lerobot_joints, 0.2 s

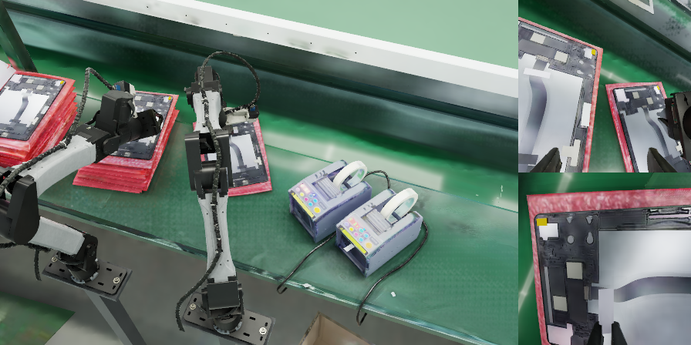R joints 26 137 122 -58 13 84, 496 6 62, 34 -9 -93, -83 -50 -26, 8. L joints -6 70 46 -13 -5 -31, 371 166 185, 81 0 -59, 28 -89 37, 65. Camera -379 -421 1203, 55 21 -81, 33 -94 -1
{"right_j1.pos": 25.8, "right_j2.pos": 137.4, "right_j3.pos": 121.6, "right_j4.pos": -58.1, "right_j5.pos": 13.1, "right_j6.pos": 84.4, "right_grip.pos": 9, "left_j1.pos": -6.1, "left_j2.pos": 70.0, "left_j3.pos": 46.5, "left_j4.pos": -12.9, "left_j5.pos": -5.3, "left_j6.pos": -31.2, "left_grip.pos": 70}

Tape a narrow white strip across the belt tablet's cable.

{"right_j1.pos": 26.3, "right_j2.pos": 139.3, "right_j3.pos": 121.6, "right_j4.pos": -57.4, "right_j5.pos": 13.0, "right_j6.pos": 85.0, "right_grip.pos": 6, "left_j1.pos": -6.1, "left_j2.pos": 70.0, "left_j3.pos": 46.5, "left_j4.pos": -12.9, "left_j5.pos": -5.3, "left_j6.pos": -31.2, "left_grip.pos": 70}
